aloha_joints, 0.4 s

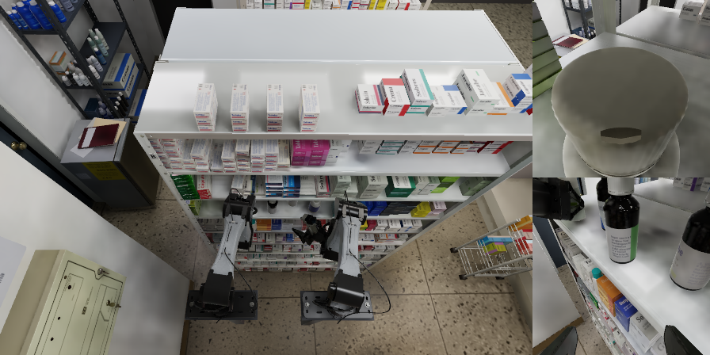R joints -14 192 72 80 -60 -34, 358 -108 46, 58 75 -32, 79 -62 -2, 66. L joints -8 192 82 83 -33 -17, 453 203 41, 81 45 -37, 49 -87 2, 41. Camera -89 45 1226, 51 0 -86, 0 -100 1
[-0.134, 3.349, 1.433, 1.454, -0.582, -0.292, 0.45, -0.242, 3.343, 1.263, 1.401, -1.050, -0.596, 0.72]

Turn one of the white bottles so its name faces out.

[0.131, 3.295, 1.288, 1.541, 0.233, 0.098, 0.38, -0.242, 3.343, 1.263, 1.401, -1.050, -0.596, 0.71]
